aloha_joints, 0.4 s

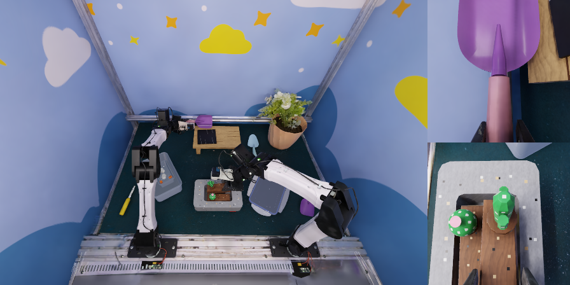R joints 43 91 73 -49 -25 -42, 222 -2 152, -2 54 -84, 100 0 -2, 35. L joints 0 141 116 -5 36 93, 651 207 126, 70 -59 -41, -51 1 -86, 23. Camera -121 65 880, 63 -2 -78, -1 -100 2
[0.008, 2.460, 2.023, -0.087, 0.632, 1.615, 0.25, 0.751, 1.596, 1.282, -0.854, -0.436, -0.737, 0.37]

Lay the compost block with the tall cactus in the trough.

[0.008, 2.416, 1.900, -0.006, 0.633, 1.615, 0.13, 0.750, 1.612, 1.219, -0.756, -0.438, -0.747, 0.32]
